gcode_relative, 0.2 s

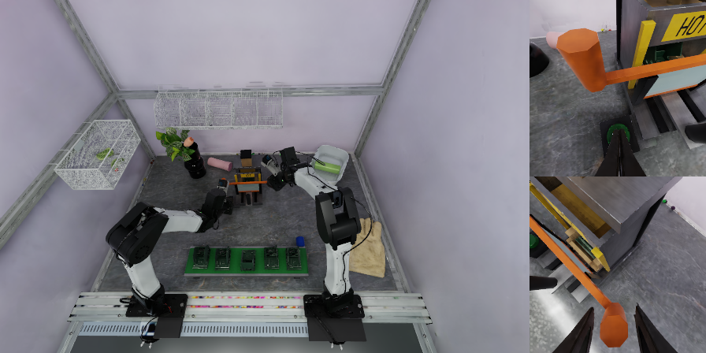R 472 -100 114, 41 47 -78, 75 -67 0, 41. L 418 104 57, 81 -16 -57, -19 -98 -1, 0. Camera -128 -87 884, 63 2 -77, 1 -100 -2

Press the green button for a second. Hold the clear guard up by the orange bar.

T1 G91 G1 X0.0 Y0.0 Z0.0 A0.0 B0.0 C0.0 S42.2
